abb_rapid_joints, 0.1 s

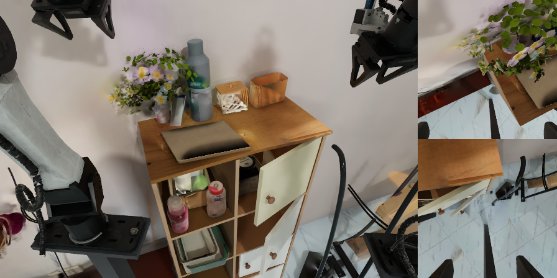R joints 20 71 74 -71 2 5, 252 -226 485, 35 9 -93, 25 -97 1, 53. L joints 13 77 98 -84 7 12, 273 350 581, 47 -2 -88, -2 -100 1, 94. Camera -236 31 698, 79 12 -60, 11 -99 -5
T_ROB_R: MoveAbsJ [19.6,71.5,73.5,-71.0,2.0,4.7], vmax, fine, tool0;
T_ROB_R: g_MoveTo 53.3;
T_ROB_L: MoveAbsJ [12.7,76.5,98.4,-84.2,6.9,11.7], vmax, fine, tool0;
T_ROB_L: g_MoveTo 94.0;

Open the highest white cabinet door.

T_ROB_R: MoveAbsJ [26.9,73.3,69.8,-65.1,4.6,10.0], vmax, fine, tool0;
T_ROB_R: g_MoveTo 46.5;
